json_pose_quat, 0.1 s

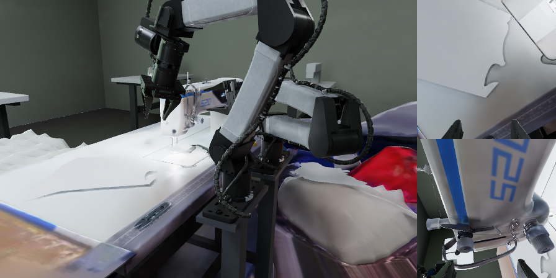R 207 -133 187, 95 27 -16, -17 -2 -99, 57. L 244 91 176, 35 -6 -93, -61 -77 -18, 46. Camera -224 713 332, 44 -86 -27, -89 -46 1
{"right": {"position": [0.207, -0.133, 0.187], "rotation": [0.521, -0.603, 0.468, -0.382], "gripper": 0.057}, "left": {"position": [0.244, 0.091, 0.176], "rotation": [0.032, -0.924, 0.337, -0.178], "gripper": 0.046}}

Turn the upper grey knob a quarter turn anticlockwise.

{"right": {"position": [0.207, -0.138, 0.197], "rotation": [0.510, -0.599, 0.468, -0.403], "gripper": 0.058}}
